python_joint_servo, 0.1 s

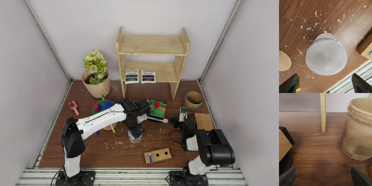R joints 0 89 11 59 0 1, 358 -308 62, 93 0 -37, -1 -100 -1, 93. L joints -55 111 102 -78 -1 -5, 220 -4 138, 4 -3 -100, -78 -63 -1, 94. Camera -125 -42 883, 64 0 -77, 0 -100 0
right.servo_j([-0.005, 1.558, 0.196, 1.030, -0.008, 0.023])
right.gripper.move(0.093)
left.servo_j([-0.968, 1.942, 1.786, -1.370, -0.019, -0.082])
left.gripper.move(0.094)

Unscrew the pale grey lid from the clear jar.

left.servo_j([-0.969, 1.960, 1.794, -1.406, -0.011, -0.093])
